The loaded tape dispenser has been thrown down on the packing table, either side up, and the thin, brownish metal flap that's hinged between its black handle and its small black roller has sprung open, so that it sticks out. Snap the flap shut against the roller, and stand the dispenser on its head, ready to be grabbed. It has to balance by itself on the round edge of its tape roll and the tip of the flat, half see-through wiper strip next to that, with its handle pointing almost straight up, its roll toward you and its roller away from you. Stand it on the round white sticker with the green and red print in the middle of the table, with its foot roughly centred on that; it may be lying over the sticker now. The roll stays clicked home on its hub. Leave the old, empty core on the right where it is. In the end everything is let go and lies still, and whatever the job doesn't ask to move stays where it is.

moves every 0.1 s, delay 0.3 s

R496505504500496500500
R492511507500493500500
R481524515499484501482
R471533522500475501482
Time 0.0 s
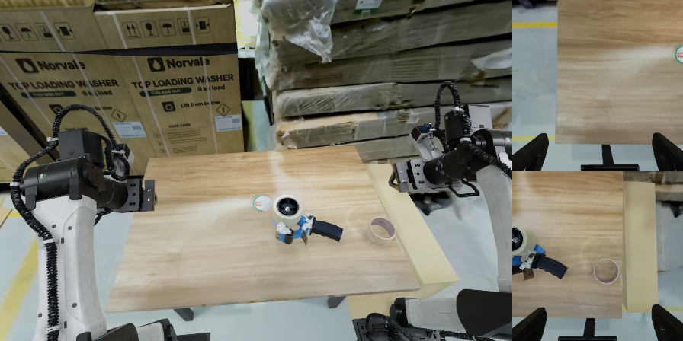C549 R594634353496589546600500510094 L424632339499589546600498507094

R459546527501465502490
R451554529503459503500
R445557524505456505500
R443556519508454506500
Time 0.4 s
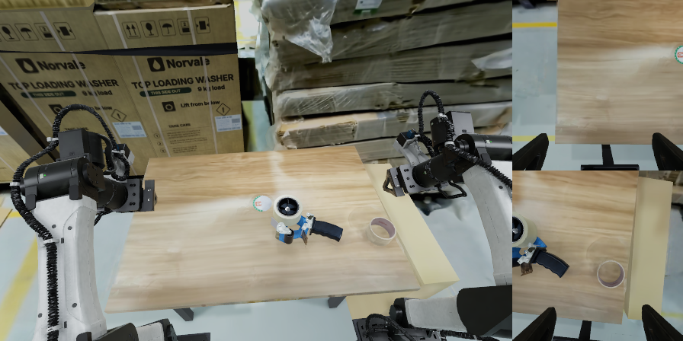C549 R588645357488591540596501527077 L424632339499589546600498507094

R443553511510455508500
R444551505511455509500
R449545499512459510500
R453540494512462510500
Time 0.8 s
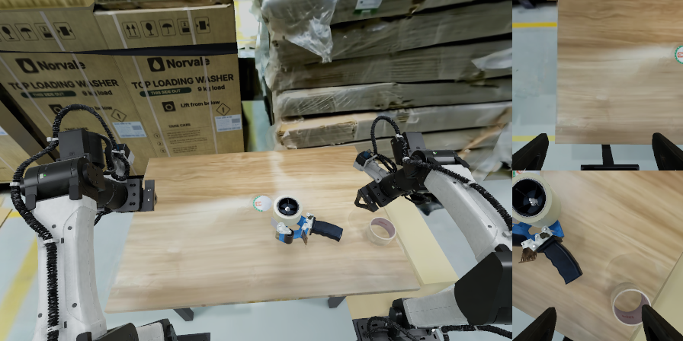C549 R571669360468590527573506568077 L424632339499589546600498507094

R460530492511468510500
R466523492510472509500
R473515494508479508500
R479511494506484507500
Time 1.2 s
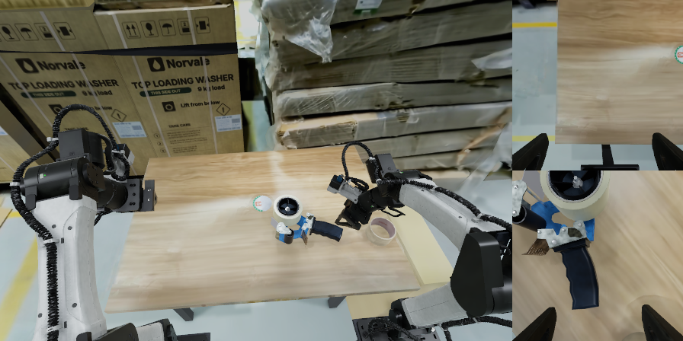C549 R560684357454587519546504589077 L424632339499589546600498507094

R484505495503489506500
R488502496502492505500
R490501496500494504500
R492501495499495504500
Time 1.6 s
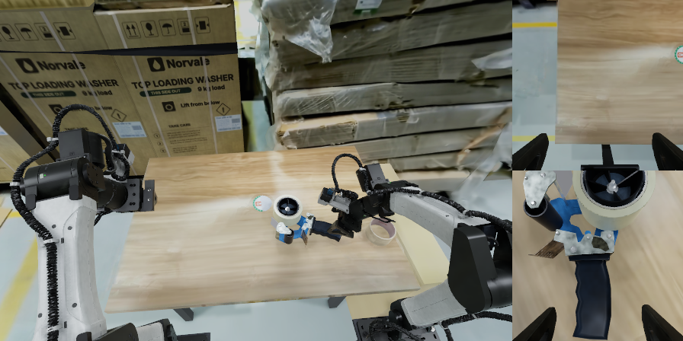C549 R556688356449584518533500594077 L424632339499589546600498507094

R493501494498496504500
R493501494498496504500
R493501494498497503500
R495502494498497503500
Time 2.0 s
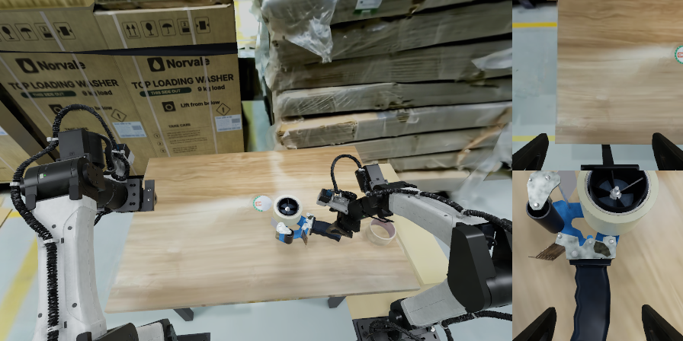C549 R555688356448583519531498595077 L424632339499589546600498507094

R496501496498498502500
R498501497
hold
hold
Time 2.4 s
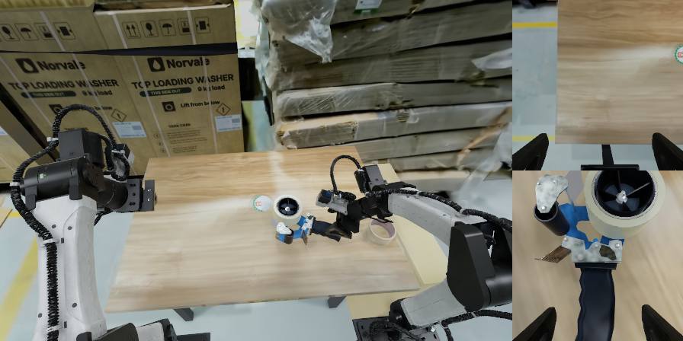C549 R554688355445582516529501596077 L424632339499589546600498507094

hold
hold
R500505500
R500511500
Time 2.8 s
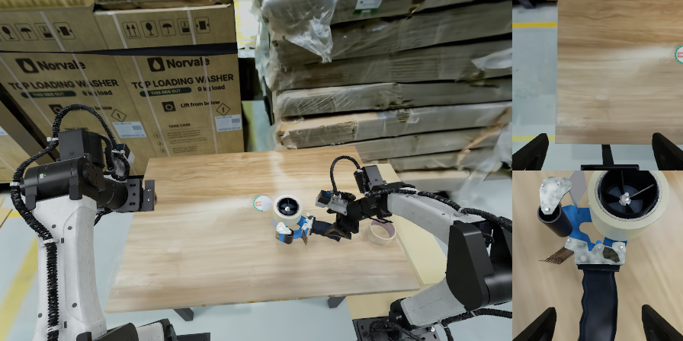C549 R553688355444582516528501596077 L424632339499589546600498507094

R498523501
R496532503
R492531506
R490526510504500500500
R490516513505501500500
R492511513505502500500
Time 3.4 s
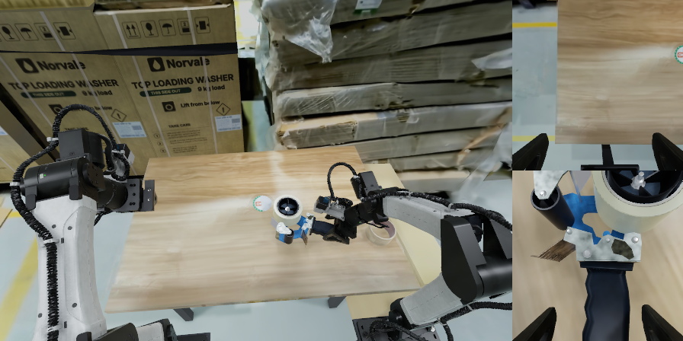C549 R553698353445583511527505596077 L424632339499589546600498507094

R496506512504503500500
R499504509503504500500
R501503508502504499500
R501502506501503499500
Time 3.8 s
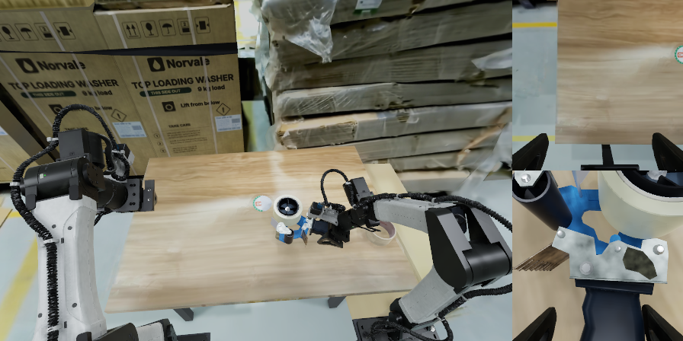C549 R549702354444582513525502597077 L424632339499589546600498507094

R501502505501503499500
R502502505500503499500
R502501504500503499460
R502502503500502498460
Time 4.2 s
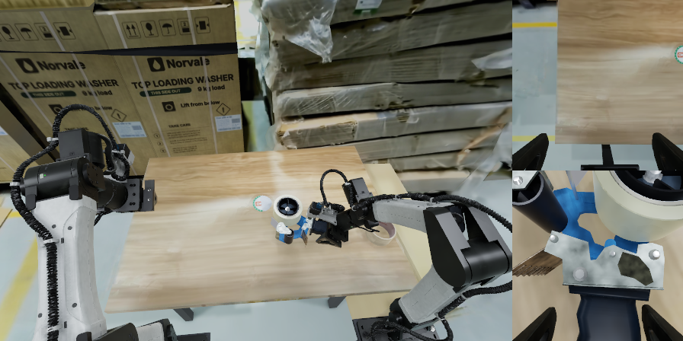C549 R549702355443581514526502597077 L424632339499589546600498507094

R502501503501501498460
R501501501500500499460
R501501500500500499460
R501500500500500499460
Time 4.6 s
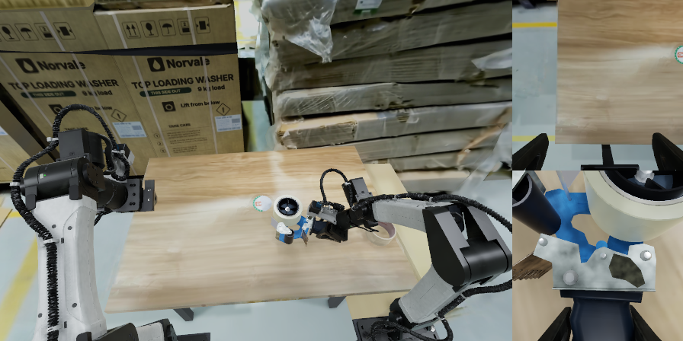C549 R549703356444581515528501596048 L424632339499589546600498507094

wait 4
R501499500
R501497501
R499494503500496499490
R498490507500492499490
R494488514500483500490
R490488517500475501490
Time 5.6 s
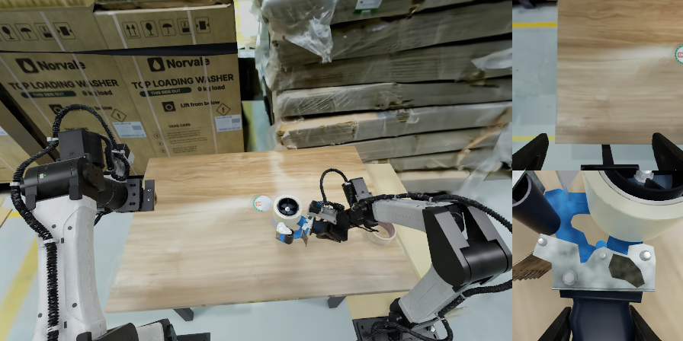C549 R549702356445582516528500596048 L424632339499589546600498507094

R486490521500468503490
R483490520500464506490
R483491514499466508490
R484492507498470510490
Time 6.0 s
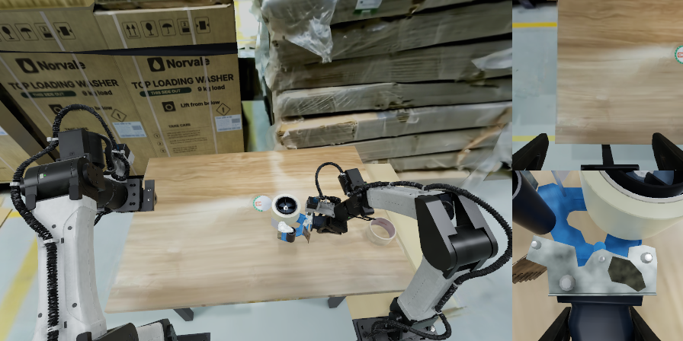C549 R549702365449586503507501600048 L424632339499589546600498507094

R485493497498478510490
R486496494497484511490
R486497491497490511490
R486498490496493511490
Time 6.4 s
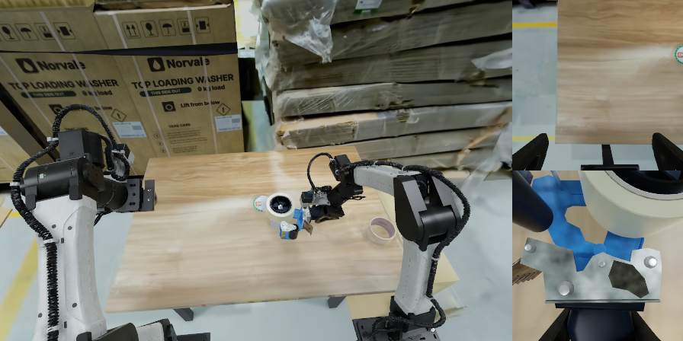C549 R548703371452587491483500599047 L424632339499589546600498507094

R485498490495496511490
R485498490495496510490
R485498490494497510490
R485498490494497510490
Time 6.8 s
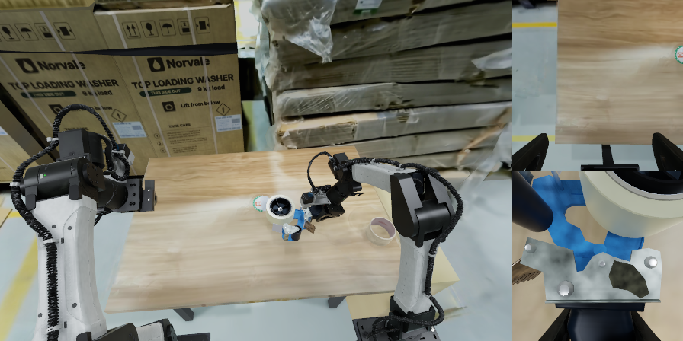C549 R548703371452587490477498597047 L424632339499589546600498507094

R486498490494497510535
R486498490495497510535
R486498490495497510530
R490495493497498508500
R495493496498499506500
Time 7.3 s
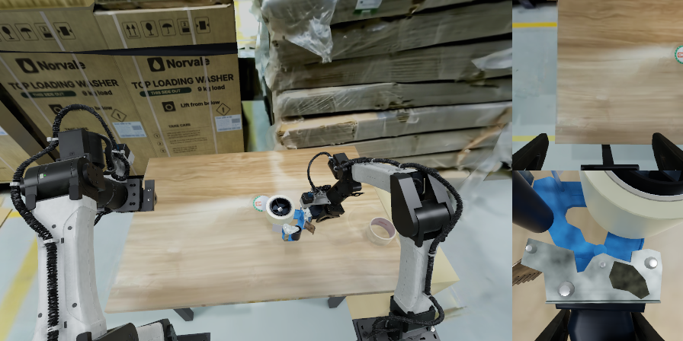C549 R546704370449585487476500597081 L424632339499589546600498507094

R498495497498500503500
R500497498
R502498499
R502498501
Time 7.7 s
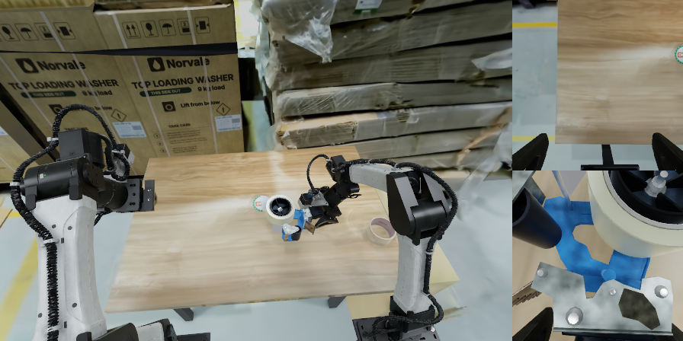C549 R544703369444582485474500596081 L424632339499589546600498507094

R502499501
R501499501
R501499502
R501499502
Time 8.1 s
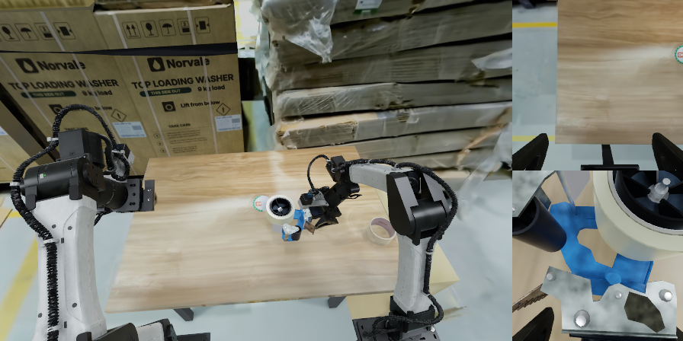C549 R544703368444581484474501596081 L424632339499589546600498507094

R501499502
hold
hold
R501499502
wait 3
R503495501
R505492502
R509480503
R512470504500502499500
R513462502496507497500
R512458498493511495500
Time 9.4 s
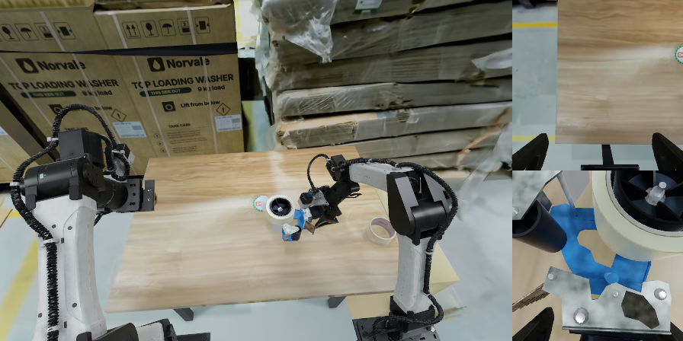C549 R544702369444581483474502597081 L424632339499589546600498507094

R508463493487520492460
R506470490482527489460
R505481488478535486460
R504488489476539484460
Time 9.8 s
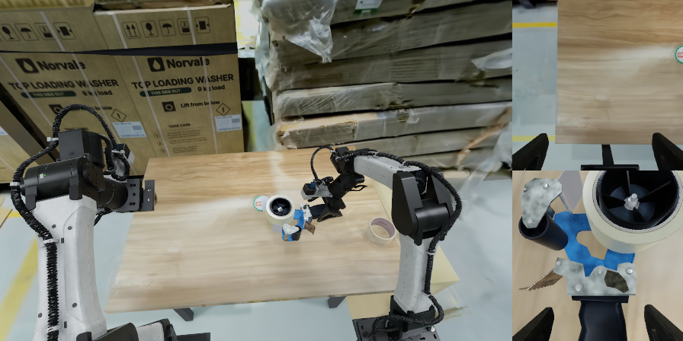C549 R546691370445582483486510598053 L424632339499589546600498507094

R502491490476542483467
R500491490477543483490
R500491491479544482500
R501490492480545482500
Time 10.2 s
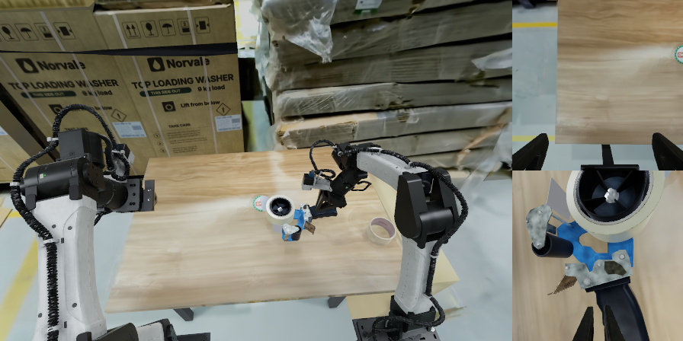C549 R547690367451585481524534591000 L424632339499589546600498507094

R502491492481546482500
R503492492481546482500
R503493491482547482500
R503493491482547482500
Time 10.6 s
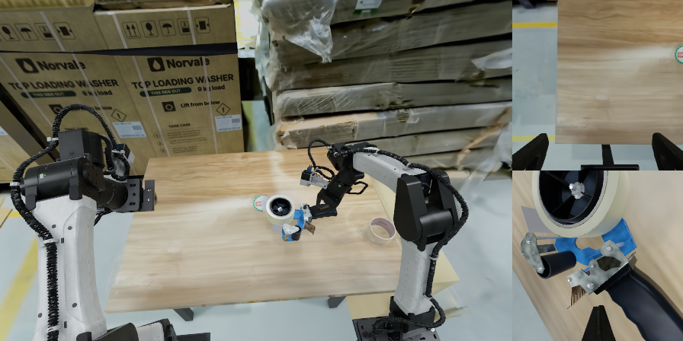C549 R547689366456588481559544568000 L424632339499589546600498507094

R503493491483547482500
R504493490484547481500
R504493491485548481500
R504492492487549481500
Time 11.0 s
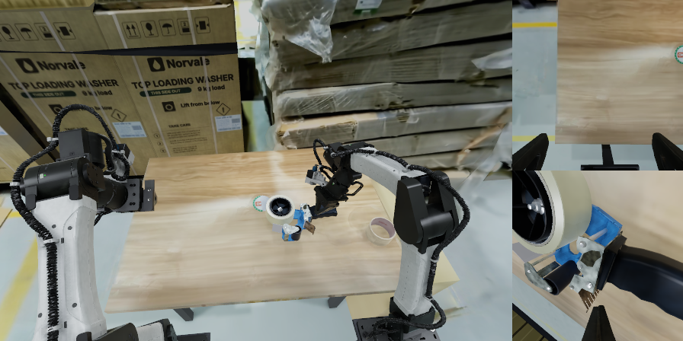C549 R546688364462591481587542527000 L424632339499589546600498507094

R505492492488549481500
R506492492489549481500
R506493492489549481500
R507494492490550481500
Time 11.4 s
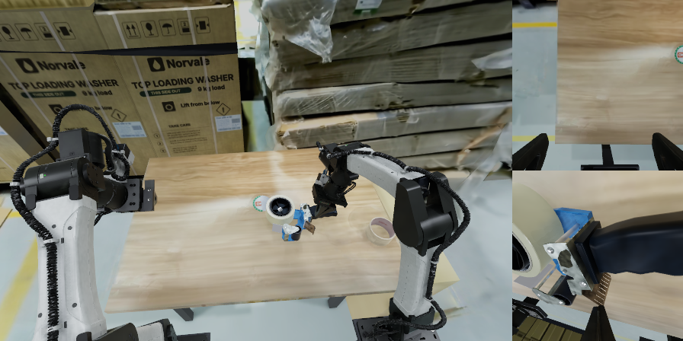C549 R545688361469593481593525473000 L424632339499589546600498507094

R507494492491549482500
R507493492493548482500
R507493492494544483500
R508494492495540484500
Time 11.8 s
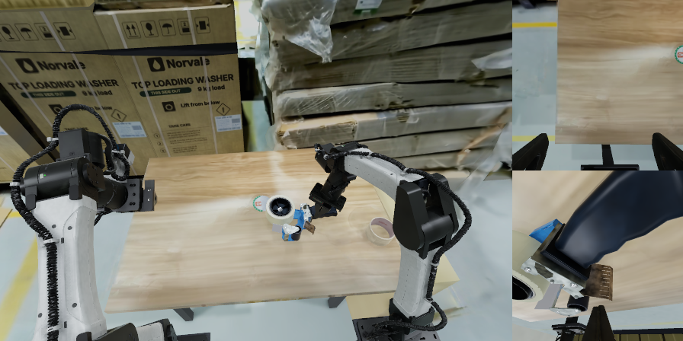C549 R545687360475595481577508437000 L424632339499589546600498507094

R509495492496534486500
R509495493498529488500
R508495494499522490500
R508495494500516491500
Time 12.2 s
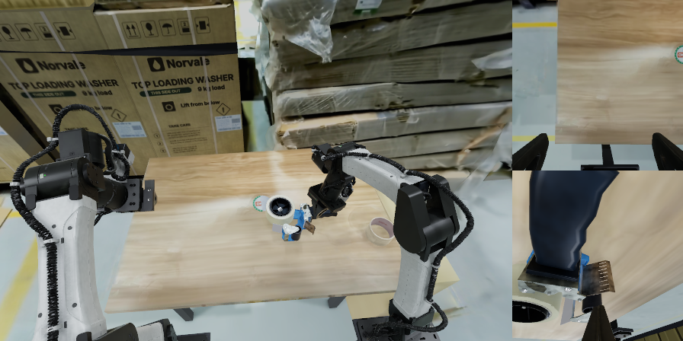C549 R545686359480596483544493411000 L424632339499589546600498507094

R508497493500511493500
R508497494501507494500
R508497494501504495500
R507497494501502496500
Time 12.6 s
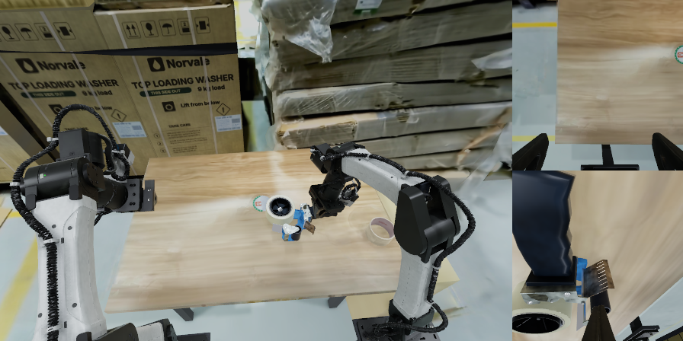C549 R545686359482597483530489405000 L424632339499589546600498507094

R507497494501501496500
R507497494501501496500
R506497495501500496500
R505499496
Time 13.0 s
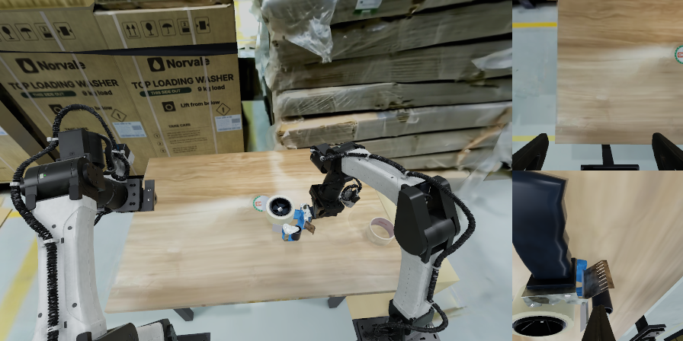C549 R545686359483597484527489404000 L424632339499589546600498507094

R503501498
R502502498
hold
hold
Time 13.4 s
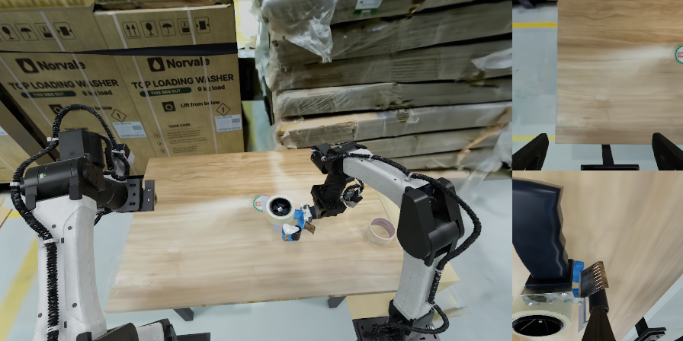C549 R547685357486598485527489404000 L424632339499589546600498507094

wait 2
R503501503503501502500
R506501505505502504500
R508508509508503506500
R506513516512503507500
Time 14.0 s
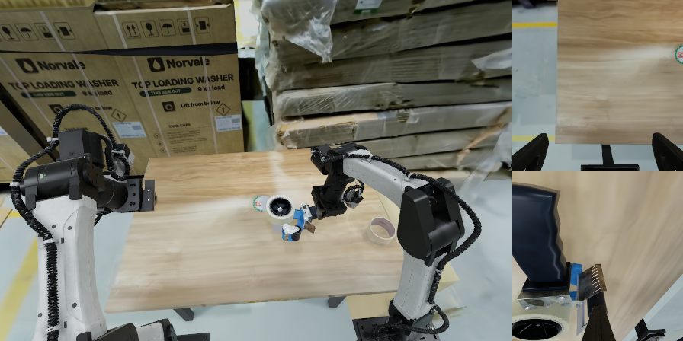C549 R547685357487598484527488404000 L424632339499589546600498507094

R501523517511502507500
R493530518509501506500
R487527517508500506500
R483522515507500505500
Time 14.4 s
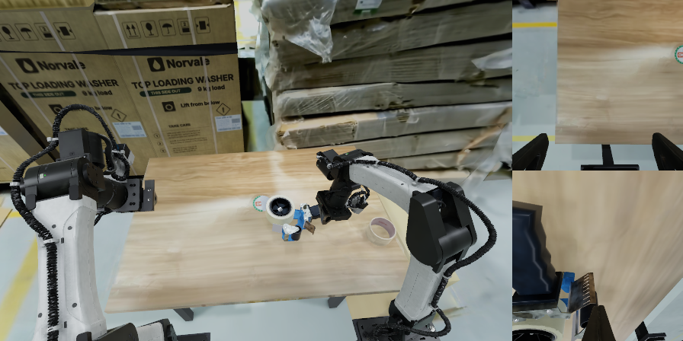C549 R551689354485598487524491403000 L424632339499589546600498507094

R479516509506500505500
R473511502504500504500
R470508498503501503500
R469505497503501503500
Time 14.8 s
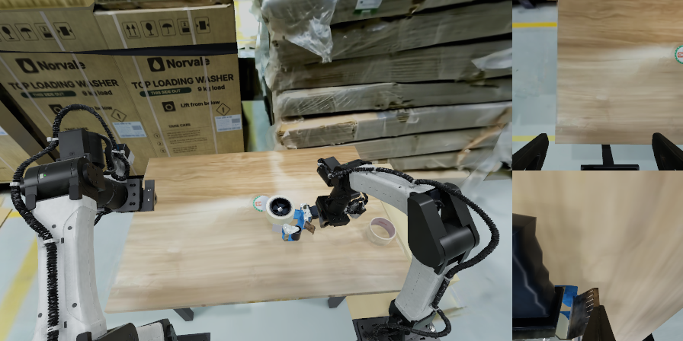C549 R549695355483598492524496403000 L424632339499589546600498507094

R473504499503502504500
R477504501502502503500
R487498506502503503500
R493492509503502503500
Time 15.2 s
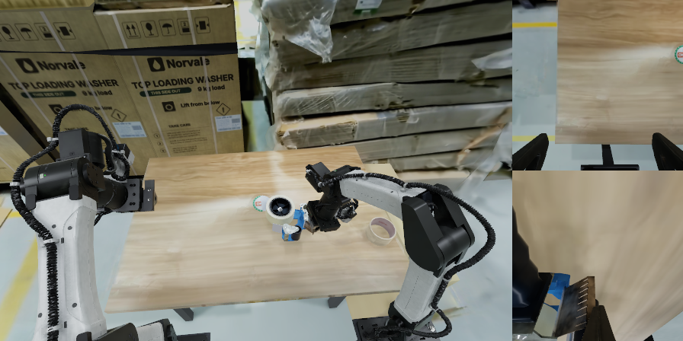C549 R540696350483598492526496404000 L424632339499589546600498507094

R500480515503502504500
R506468519503501504500
R510463530503501504540
R514465537503500504540
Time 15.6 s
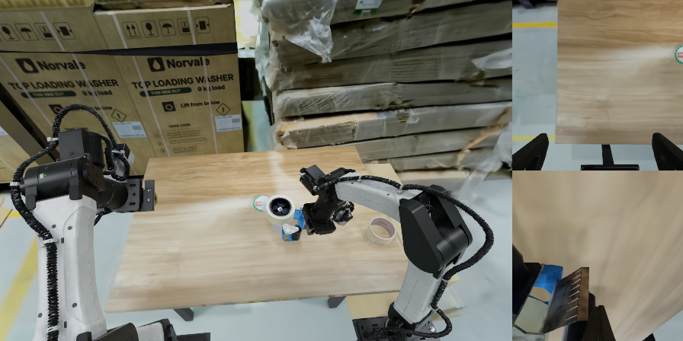C549 R540695350484598492525496403000 L424632339499589546600498507094

R515479540502499503540
R515495538499497501537
R512509534496496500529
R511515530496496500512
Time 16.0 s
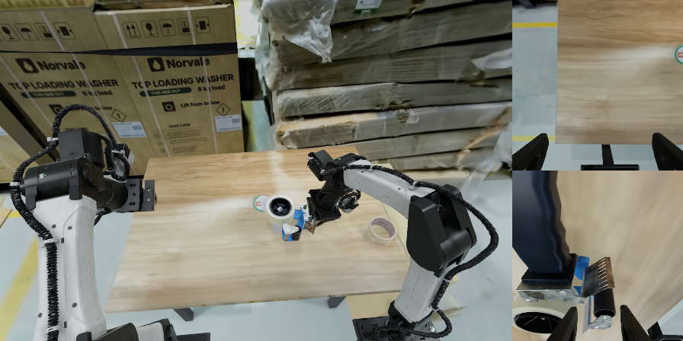C549 R544683361480598499521503402055 L424632339499589546600498507094

R508513523497497501500
R506509520498497502500
R503508516499497502500
R501508513499497502500
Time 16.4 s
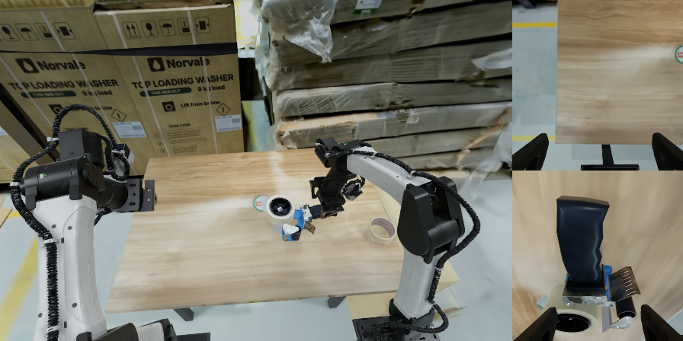C549 R548685368482598496522500402075 L424632339499589546600498507094

R499509510498498502500
R499509509
R498509510
R499509510
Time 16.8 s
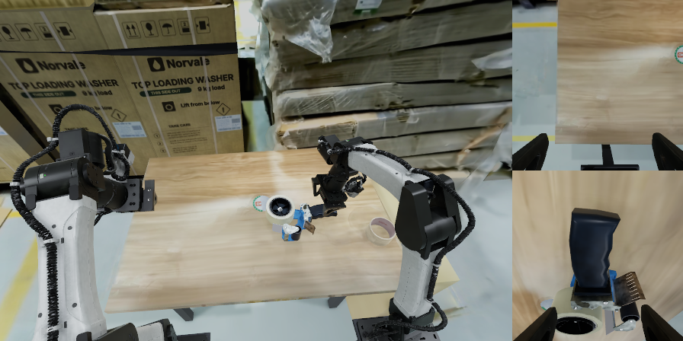C549 R549685370482598496523500403075 L424632339499589546600498507094

R499507508
R498504505
R497500503
R497499502
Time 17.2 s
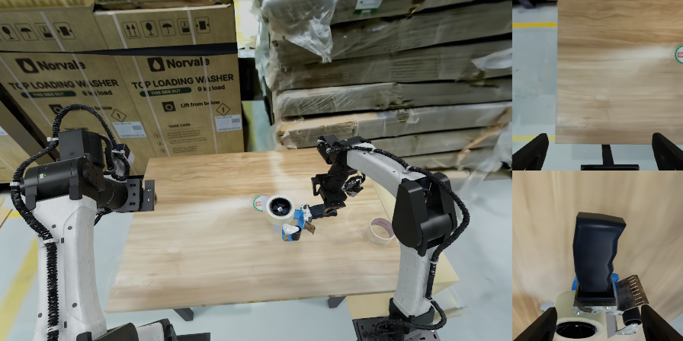C549 R550687371482598494524498403075 L424632339499589546600498507094

R498500501
hold
hold
hold
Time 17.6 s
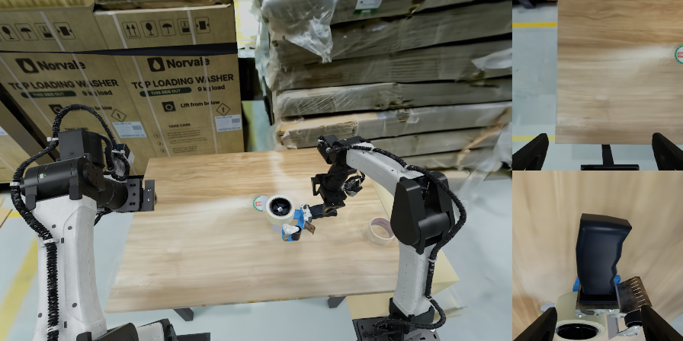C549 R549687372481598494524499403075 L424632339499589546600498507094

R500500498
R500499495
R500499487501500500460
R501499479501500500460
R502497471501500500460
R501489471504501501463
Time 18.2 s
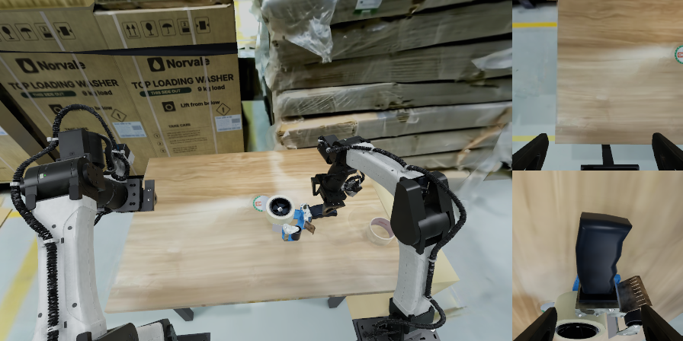C549 R550689370481598492524497403047 L424632339499589546600498507094

R498490475506501501473
R496497479505501501495
R494510486504501501500
R493519491504501501500
